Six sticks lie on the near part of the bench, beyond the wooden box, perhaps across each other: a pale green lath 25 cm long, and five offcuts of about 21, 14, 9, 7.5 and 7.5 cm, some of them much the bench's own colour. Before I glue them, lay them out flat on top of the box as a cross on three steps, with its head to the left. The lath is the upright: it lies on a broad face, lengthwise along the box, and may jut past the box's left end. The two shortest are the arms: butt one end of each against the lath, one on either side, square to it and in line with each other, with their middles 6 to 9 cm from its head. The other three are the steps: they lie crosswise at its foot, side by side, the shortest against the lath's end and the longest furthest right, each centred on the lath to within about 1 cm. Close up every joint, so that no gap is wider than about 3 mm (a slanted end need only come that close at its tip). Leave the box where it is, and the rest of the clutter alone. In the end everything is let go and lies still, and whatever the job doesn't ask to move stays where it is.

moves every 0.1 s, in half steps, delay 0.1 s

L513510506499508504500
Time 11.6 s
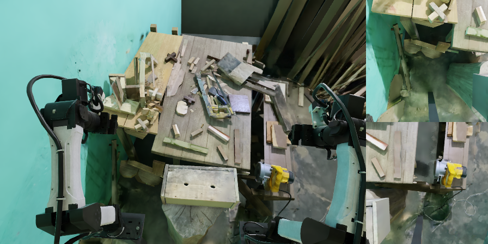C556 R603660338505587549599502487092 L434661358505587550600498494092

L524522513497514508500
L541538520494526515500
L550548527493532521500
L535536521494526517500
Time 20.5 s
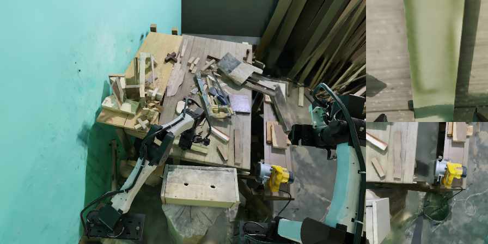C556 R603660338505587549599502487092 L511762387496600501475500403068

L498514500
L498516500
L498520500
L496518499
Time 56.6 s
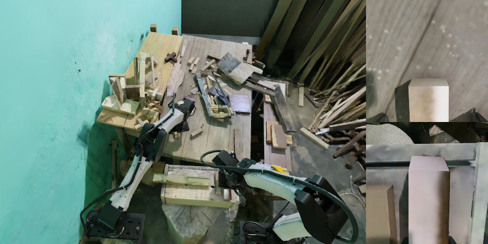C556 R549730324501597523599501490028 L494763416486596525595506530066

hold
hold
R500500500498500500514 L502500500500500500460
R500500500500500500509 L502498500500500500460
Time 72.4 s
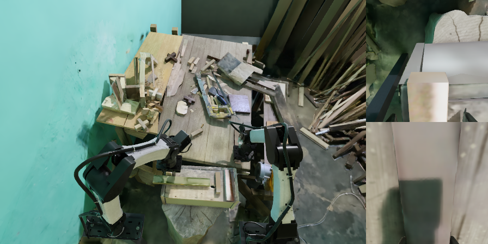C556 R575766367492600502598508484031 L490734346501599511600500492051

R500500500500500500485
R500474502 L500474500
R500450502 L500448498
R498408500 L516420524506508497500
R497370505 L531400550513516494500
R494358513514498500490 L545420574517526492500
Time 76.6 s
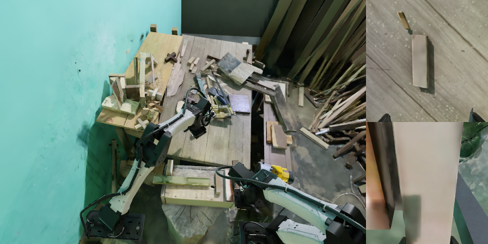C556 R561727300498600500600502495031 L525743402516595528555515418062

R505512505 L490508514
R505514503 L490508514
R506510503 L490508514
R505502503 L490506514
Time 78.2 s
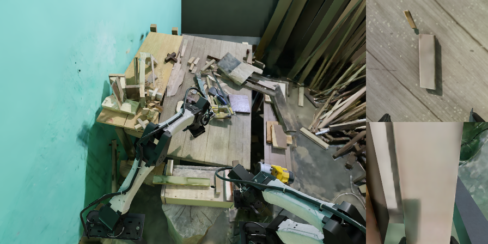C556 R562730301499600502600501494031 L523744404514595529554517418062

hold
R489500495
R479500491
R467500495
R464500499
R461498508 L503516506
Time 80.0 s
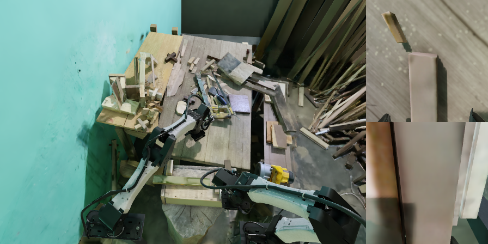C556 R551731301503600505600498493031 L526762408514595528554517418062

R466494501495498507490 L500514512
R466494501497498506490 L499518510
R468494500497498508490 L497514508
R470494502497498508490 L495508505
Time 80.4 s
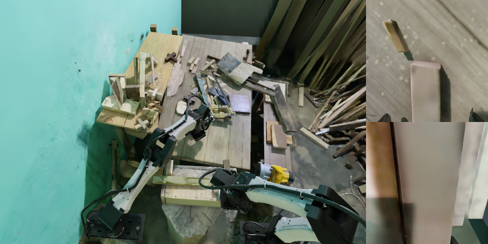C556 R550731301503600504600497493031 L526764410514595529554517418062

R474494502495498507490 L496504503
R474494502495498507490 L496500503
R474494502495498507490 L496500503
R476494501497498506490 L496500503
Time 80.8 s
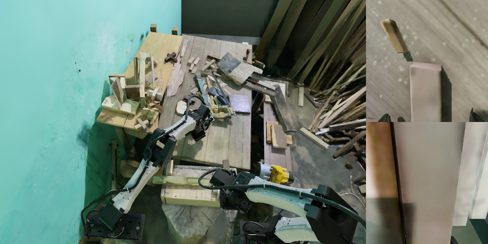C556 R549731301503600504600498493031 L526765410514595529554517418062

R476494501497498506490 L496500503
R476494501497498506490 L496500503
R480494501497498506490 L496500503
R488494502
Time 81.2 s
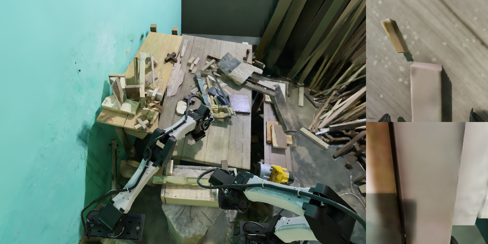C556 R547731301501600503600499493031 L526765410514595529554517418062

R494496503
hold
hold
hold
R500498502502500500526 L500502498500498500460
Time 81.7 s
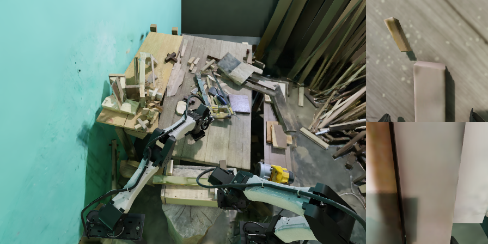C556 R546731301499600502600501493031 L526764410514595529554517418062

R500500502502500500526 L500502498500498500460
R500500502502500500517 L500502498500498500467
L500502498500498500484
R504500499 L500502498498498500486
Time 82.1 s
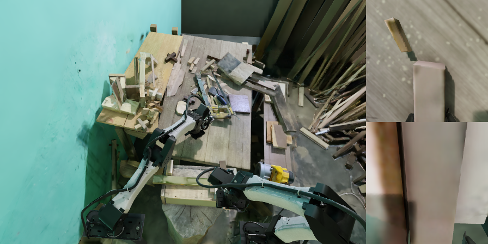C556 R546730301498600502600502494055 L526764410514594530555517418023

R504500499 L499502496498500500486
L502502498498500500486
L502478498502500500490
L502452500504500497490
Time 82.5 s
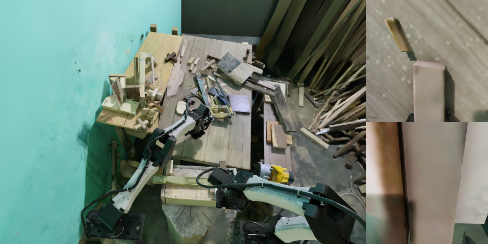C556 R546730301499600502600502494055 L526764410514595529554517418023

L499424496505498495490
L501396496509498493490
L506372501513498490490
L504366487514492488490
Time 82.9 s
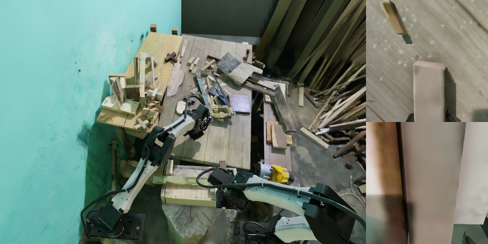C556 R546730302499600503600501494055 L524761407513595528555516418022

L497376466512486488490
L490392447507482489490
R502502498 L494420460505486491490
R502502498 L500430454505484491490
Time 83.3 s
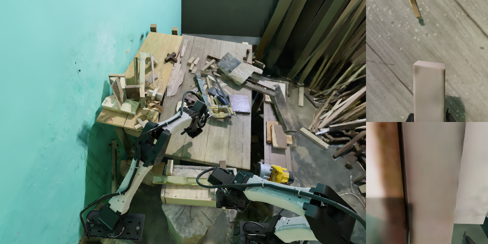C556 R546730302499600503600502494055 L520747402514594531562516423022

R504502497 L496432442505482491490
R504502497 L490426427503480492490
R502502498 L499426452507484491490
R502502498 L500422454507482489490
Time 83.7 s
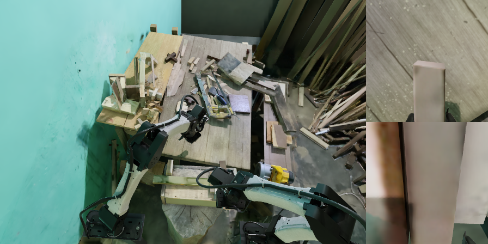C556 R546730302498600503600502494055 L517743393512595530568514428022

R504502497 L490428447505480491490
R504502497 L484430430503478492490
R502502498 L495436448507482491490
R502502498 L492438447507482491490
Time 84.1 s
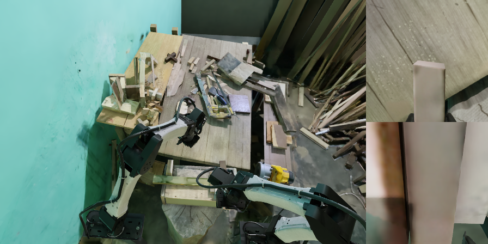C556 R546730302498600503600502494055 L513737384511595530575512435022

R502502500 L487442439505480491490
R502502500 L481440426503476492490
L490444447505482491490
L488448443505480491490
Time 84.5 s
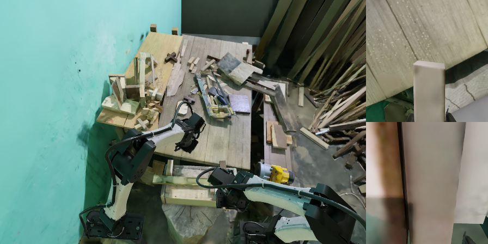C556 R546730301499600503600502494055 L510731373510594531581510443022

L481456434503478494490
L474456419501476494490
L486458441503482494490
R500492500 L484460442505480491490
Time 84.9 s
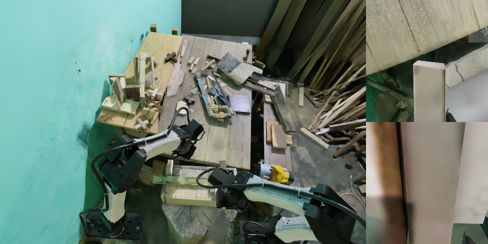C556 R546730301499600503600501494055 L507727364509595531586509450022

R502482500 L479466434503478494490
R498472502 L472466417501476494490
R491472507 L482468442503480494490
R482458515503500506500 L480472442505478493490
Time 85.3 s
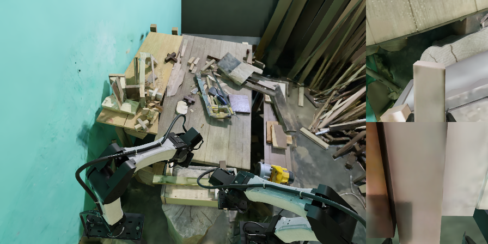C556 R548729300501600501600499494055 L503724353507595531591507458022

R478444519505500507500 L474478433503478494490
R473434524505500509500 L470480415503476494490
R475446522505500509500 L479478440503480494490
R473450526505498509500 L478482443503478494490
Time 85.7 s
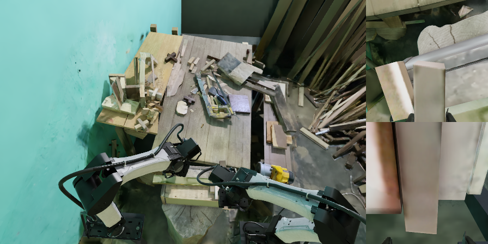C556 R547723301502600501600498494055 L499723342506595531594505467022

R474450530505500507500 L473488435503476495490
R471446534505500507500 L468488420503474494490
R474458530505500505500 L476486443505478493490
R476468532 L476488445505476493490
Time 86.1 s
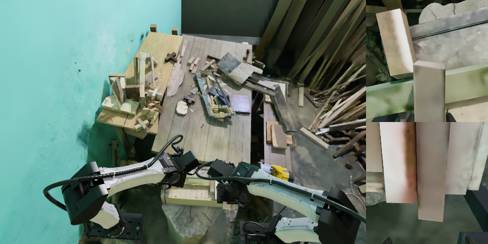C556 R545717303500600502600500494055 L495722331504595531597503476022

R476472534 L471494435503476495490
R475470540 L467496424503474494490
R478474533 L474494447503478494490
R482478527 L481510466505480493490
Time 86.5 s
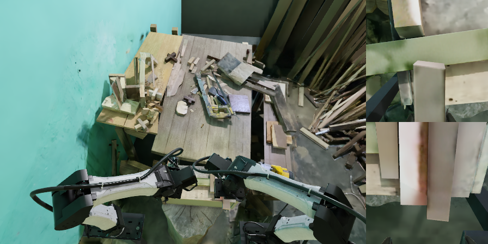C556 R542713307500600502600500494055 L491722319503595531599501486022

R485480522 L485526478505484495490
R487482522 L483534478504488497490
R487482522 L488528484504490497490
R487484520 L490522487504494497490
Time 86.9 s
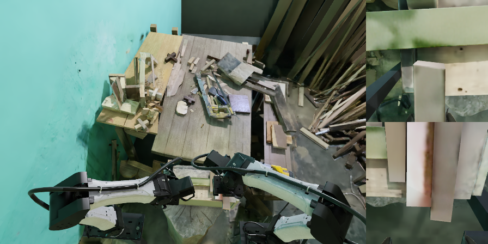C556 R541712308500600502600500494055 L488727316502595531600500493022

R489486520 L493514491504496499490
R490486518 L493512495
R490486518 L496514499
R488486518 L494518499
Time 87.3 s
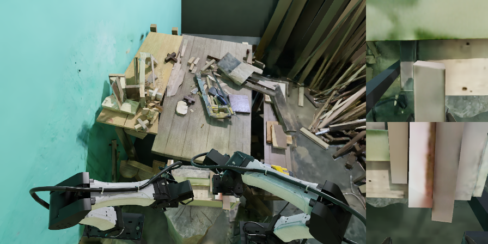C556 R541712309500600502600500494055 L488729315502595531600499495022

R488486518 L492520499
R490486518 L494520499
R490486518 L494516499
R490488516 L492508499
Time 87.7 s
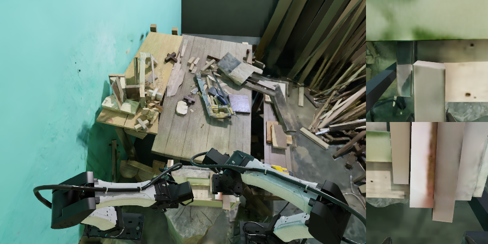C556 R540711309500600502600500494055 L488732315502595531600499496022

R490488516 L494504499
R492488515 L494502499
R492488515 L494502499
R493492511 L494502499
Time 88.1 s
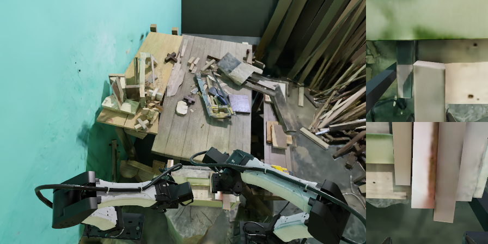C556 R540710310499600503600501494055 L488733315502595531600500495022

R497496506
hold
hold
hold
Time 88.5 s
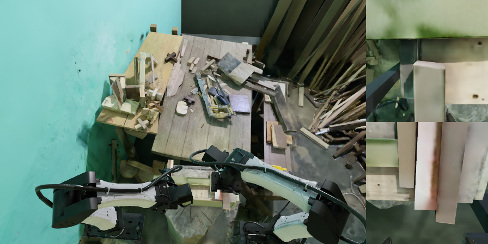C556 R539710311499600503600501494055 L487733315501595532600501495022

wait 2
L501496508
L502496514
L504496516
L504496518498500500490
L505496520
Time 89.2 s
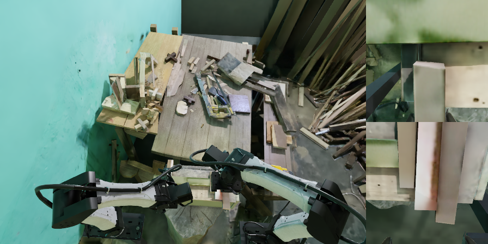C556 R539710311499600503600501494055 L487733316501594533600501495022

L506496517
L510496517496502501490
L512494516
L516494514
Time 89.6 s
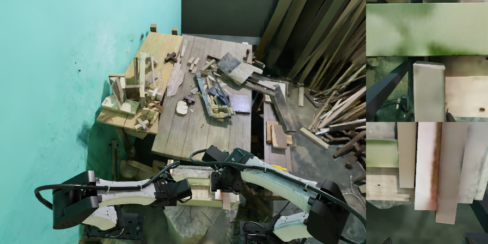C556 R539710311499600503600501494055 L486733318499594533600502496022

L518494510495502497490
L517494506495502497490
L517494506
L517494506
